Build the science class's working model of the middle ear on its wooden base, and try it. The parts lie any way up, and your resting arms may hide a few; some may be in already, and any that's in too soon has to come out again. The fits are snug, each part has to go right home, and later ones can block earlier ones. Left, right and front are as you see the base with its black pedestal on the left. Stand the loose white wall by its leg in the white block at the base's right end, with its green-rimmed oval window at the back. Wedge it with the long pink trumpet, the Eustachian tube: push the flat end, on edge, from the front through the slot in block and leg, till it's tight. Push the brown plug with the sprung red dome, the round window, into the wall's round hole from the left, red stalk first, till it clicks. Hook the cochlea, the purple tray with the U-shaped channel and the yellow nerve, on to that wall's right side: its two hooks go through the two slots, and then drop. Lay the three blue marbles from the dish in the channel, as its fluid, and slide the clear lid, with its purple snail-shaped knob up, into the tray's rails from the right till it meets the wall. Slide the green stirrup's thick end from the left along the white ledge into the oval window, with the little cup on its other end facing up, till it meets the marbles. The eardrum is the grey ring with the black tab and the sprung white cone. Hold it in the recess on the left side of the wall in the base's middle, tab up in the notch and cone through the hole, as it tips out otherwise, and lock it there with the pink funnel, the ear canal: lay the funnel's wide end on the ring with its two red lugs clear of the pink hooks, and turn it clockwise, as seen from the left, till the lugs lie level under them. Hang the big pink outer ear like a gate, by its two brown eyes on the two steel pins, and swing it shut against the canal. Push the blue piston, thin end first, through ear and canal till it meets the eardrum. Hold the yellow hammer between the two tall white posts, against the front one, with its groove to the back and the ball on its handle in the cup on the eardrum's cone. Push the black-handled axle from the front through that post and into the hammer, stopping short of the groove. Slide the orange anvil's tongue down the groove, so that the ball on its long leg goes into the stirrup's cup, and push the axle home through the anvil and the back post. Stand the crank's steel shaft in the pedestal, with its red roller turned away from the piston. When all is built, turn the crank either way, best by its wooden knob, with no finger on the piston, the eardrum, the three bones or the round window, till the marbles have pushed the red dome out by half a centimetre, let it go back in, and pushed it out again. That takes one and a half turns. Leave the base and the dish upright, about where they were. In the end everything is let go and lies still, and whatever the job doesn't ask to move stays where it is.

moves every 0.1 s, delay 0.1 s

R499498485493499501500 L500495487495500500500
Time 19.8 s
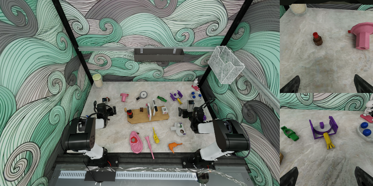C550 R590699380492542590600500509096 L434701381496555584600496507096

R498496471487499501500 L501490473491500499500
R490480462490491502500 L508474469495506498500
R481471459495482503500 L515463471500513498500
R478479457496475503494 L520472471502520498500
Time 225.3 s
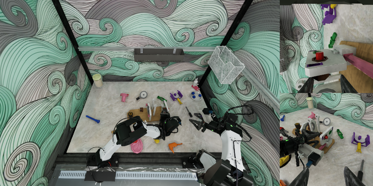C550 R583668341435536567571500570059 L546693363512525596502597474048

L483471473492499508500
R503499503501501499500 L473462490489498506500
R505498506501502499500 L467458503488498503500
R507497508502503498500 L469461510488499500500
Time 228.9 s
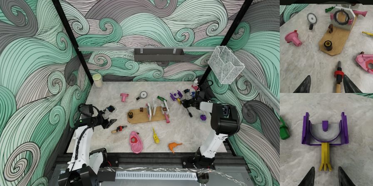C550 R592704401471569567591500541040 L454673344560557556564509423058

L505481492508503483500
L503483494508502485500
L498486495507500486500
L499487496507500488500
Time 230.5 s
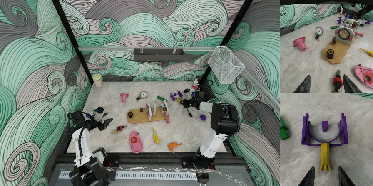C550 R592704401471568567591500540040 L450669343566538565570499429058

L502495499
L501497499
hold
hold
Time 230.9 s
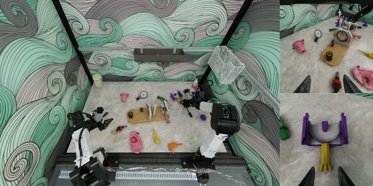C550 R592704401471568567591500540040 L450668342568536564569499428058

hold
L499499501
L499498501
L499499501
hold
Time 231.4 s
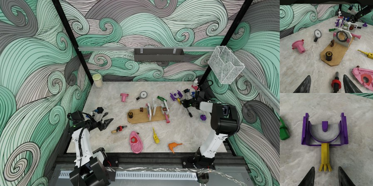C550 R592704401471568567591500540040 L450668342568536564569499428058

hold
hold
R497507506
R494512512
R494510512
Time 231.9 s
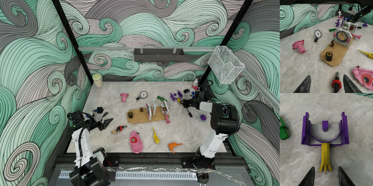C550 R591707401470569565591501541040 L450668342568536564569499428058

R495507515
R498502517503501499500
R499502520504501499500
R500501515503501499500
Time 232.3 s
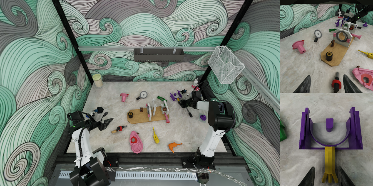C550 R589710404468570564591502542040 L450668342568536564569499428058

R500502512502502499500
R501500511503502498500
R501500513503502498500
R501501513503502499500
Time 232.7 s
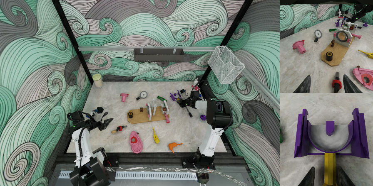C550 R588713406468570564590502543040 L450668342568536564569499428058

R501502513503502499500
R501501512502501499500
R502499509502501499500
R502498507
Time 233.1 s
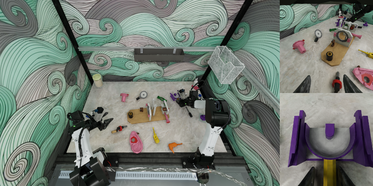C550 R587714409468569565590501543040 L450668342567536564569499428058

R503498504
R503498504
R503498504
R503498504
R503499503
R502499502
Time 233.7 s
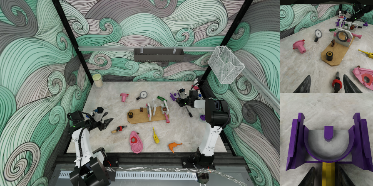C550 R587713409469569565591501542040 L450668342567536564569499428058

R502500502
hold
hold
hold
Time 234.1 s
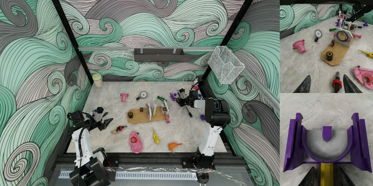C550 R588714410469569565591500542040 L450668342567536564569499428058

hold
R500499500501501500460
R500499500500500500460
R500500499500500500483
